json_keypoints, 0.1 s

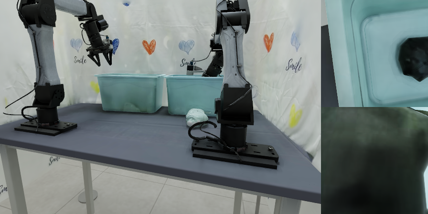R 417 -179 98, 2 47 -88, 99 9 7, 69. L 347 301 235, 38 -8 -92, -2 -100 8, 66. Camera -478 -276 214, 93 31 -21, 32 -95 0
{"right": {"points": [414.0, -235.6, 203.9, 372.4, -182.5, 95.1, 460.7, -174.9, 101.4]}, "left": {"points": [301.5, 311.0, 345.5, 346.4, 258.6, 238.3, 348.2, 344.3, 231.7]}}

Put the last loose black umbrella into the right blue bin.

{"right": {"points": [414.8, -232.3, 192.0, 391.6, -166.1, 91.7, 439.1, -161.5, 95.2]}, "left": {"points": [301.4, 317.7, 347.0, 352.4, 272.2, 239.4, 346.9, 357.5, 234.9]}}
